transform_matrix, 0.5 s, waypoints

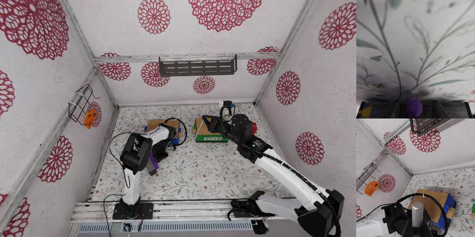R 327 -66 352, 75 63 -19, 42 -67 -61, 9. L 277 207 22, -21 38 -90, -87 -48 0, 40. Camera -115 52 888, 64 1 -77, -2 -100 -3
right matrix: 0.512 0.418 0.750 0.327 -0.381 -0.673 0.635 -0.066 0.770 -0.610 -0.185 0.352; gripper: 0.009
left matrix: 0.436 -0.875 -0.210 0.277 -0.787 -0.484 0.383 0.207 -0.437 -0.002 -0.900 0.022; gripper: 0.040

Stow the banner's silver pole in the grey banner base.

right matrix: 0.510 0.415 0.754 0.327 -0.383 -0.675 0.631 -0.066 0.770 -0.611 -0.185 0.352; gripper: 0.000
left matrix: 0.534 -0.842 -0.074 0.267 -0.771 -0.521 0.365 0.215 -0.346 -0.138 -0.928 0.108
